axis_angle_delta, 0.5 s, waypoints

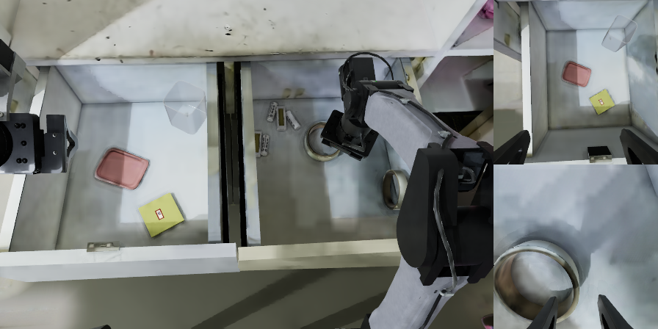R 412 -235 38, 17 -10 -98, -51 -86 0, 42. L 279 270 312, 47 -2 -88, -1 -100 2, 92. Camera 53 1 728, 42 -3 -91, -2 -100 2

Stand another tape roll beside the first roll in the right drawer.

right position: 0.6 0.0 -1.8; rotation: -0.09 -1.00 0.01 1.6; gripper: 4.2
left position: 0.0 0.0 0.0; gripper: 9.2
